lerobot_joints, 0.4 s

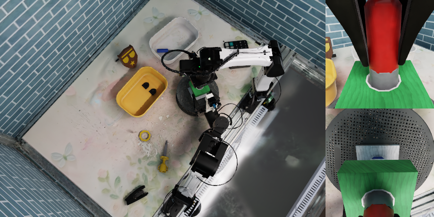R joints 40 96 93 -88 1 70, 225 -117 187, -1 -1 -100, -49 -87 1, 26. L joints -80 116 40 76 -51 0, 200 -102 137, 87 -50 1, -50 -87 1, 72. Camera 72 344 1417, 17 -21 -96, -79 -62 0
{"right_j1.pos": 40.3, "right_j2.pos": 96.0, "right_j3.pos": 93.0, "right_j4.pos": -87.6, "right_j5.pos": 0.7, "right_j6.pos": 69.5, "right_grip.pos": 27, "left_j1.pos": -79.9, "left_j2.pos": 116.0, "left_j3.pos": 40.2, "left_j4.pos": 76.3, "left_j5.pos": -50.6, "left_j6.pos": -0.1, "left_grip.pos": 77}

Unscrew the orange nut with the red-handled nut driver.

{"right_j1.pos": 40.2, "right_j2.pos": 96.4, "right_j3.pos": 91.6, "right_j4.pos": -86.8, "right_j5.pos": 0.4, "right_j6.pos": 85.7, "right_grip.pos": 0, "left_j1.pos": -79.9, "left_j2.pos": 116.0, "left_j3.pos": 40.2, "left_j4.pos": 76.3, "left_j5.pos": -50.6, "left_j6.pos": -0.1, "left_grip.pos": 33}
